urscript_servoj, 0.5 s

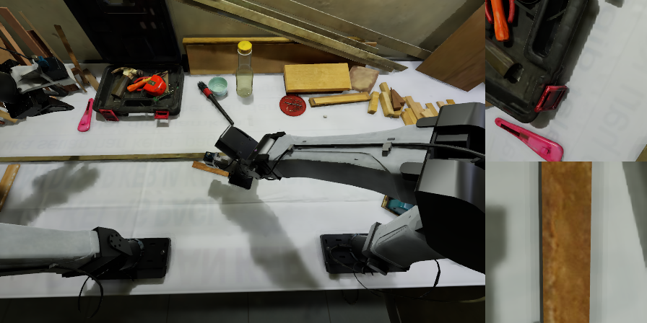R joints 55 112 64 -24 -5 -18, 222 28 12, 11 30 -95, 96 -29 2, 23. L joints 30 99 90 -61 20 96, 369 459 204, 45 -13 -88, -84 -38 -38, 35. Camera 63 10 539, 36 -1 -93, -2 -100 0
servoj([0.9514, 1.9583, 1.1168, -0.4148, -0.0881, -0.3176]) # right
rq_move(192) # right
servoj([0.5308, 1.7274, 1.5682, -1.0571, 0.3526, 1.6707]) # left
rq_move(160) # left

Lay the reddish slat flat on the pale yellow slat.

servoj([0.9674, 1.9490, 1.1074, -0.4145, -0.0964, -0.3000]) # right
rq_move(225) # right
rq_move(158) # left
